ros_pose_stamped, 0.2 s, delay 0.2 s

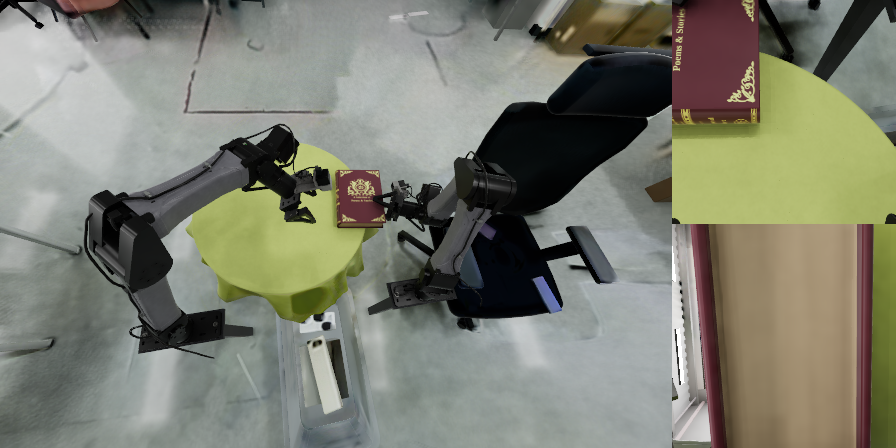R 323 -273 743, 42 90 -14, -6 -12 -99, 54. L 257 -36 887, -19 -62 -76, -98 16 12, 92. Camera -66 -1 1473, 40 -14 -90, -16 -98 8
right_pose: {position: {x: 0.3230, y: -0.2732, z: 0.7430}, orientation: {x: -0.736, y: 0.162, z: -0.143, w: 0.642}}
right_gripper: {position: 0.0537}
left_pose: {position: {x: 0.2572, y: -0.0360, z: 0.8871}, orientation: {x: 0.623, y: -0.701, z: 0.179, w: 0.297}}
left_gripper: {position: 0.0920}

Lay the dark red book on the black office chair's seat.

right_pose: {position: {x: 0.3253, y: -0.2773, z: 0.7436}, orientation: {x: -0.731, y: 0.169, z: -0.139, w: 0.646}}
right_gripper: {position: 0.0024}
left_pose: {position: {x: 0.1615, y: 0.0393, z: 0.8816}, orientation: {x: 0.708, y: -0.675, z: 0.114, w: 0.175}}
